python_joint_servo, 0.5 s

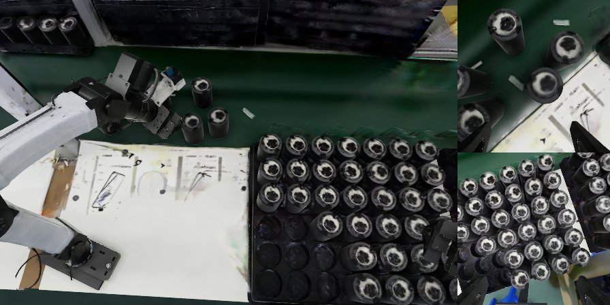R joints -13 75 97 -83 -6 -12, 272 -371 306, 49 0 -87, 1 -100 0, 95. L joints -10 90 70 -39 6 10, 384 246 144, 48 -19 -86, -36 -93 0, 84. Camera 70 -52 801, 38 16 -91, 38 -92 0
right.servo_j([-0.221, 1.317, 1.694, -1.455, -0.109, -0.213])
right.gripper.move(0.095)
left.servo_j([-0.166, 1.571, 1.216, -0.689, 0.106, 0.171])
left.gripper.move(0.084)

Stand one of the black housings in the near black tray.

left.servo_j([-0.209, 1.658, 1.209, -0.575, 0.105, 0.162])
